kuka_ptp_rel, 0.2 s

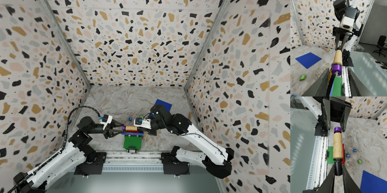R joints 53 59 72 -60 -22 -31, 111 -52 285, 9 72 -69, 99 -1 12, 18. L joints -35 34 25 9 55 -9, 109 65 286, 3 -100 0, -99 -2 16, 44. Camera -133 -52 872, 64 -3 -76, 0 -100 4

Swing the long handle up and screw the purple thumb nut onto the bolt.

R: GRIP(0.0)
L: PTP_REL {A1 0.00, A2 0.03, A3 0.14, A4 -0.32, A5 0.03, A6 0.33}
L: GRIP(44.5)
